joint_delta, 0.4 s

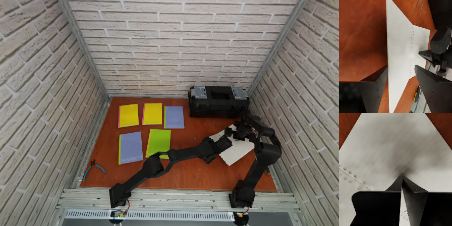R joints -14 115 78 -50 1 0, 361 -401 16, 5 -3 -100, -26 -97 1, 0. L joints -68 137 113 -26 -13 -99, 265 -250 73, 45 -49 -74, 41 -63 66, 48. Camera -122 52 890, 63 0 -78, 1 -100 1

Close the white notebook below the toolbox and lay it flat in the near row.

R500514510485497499500 L492491485537467495499
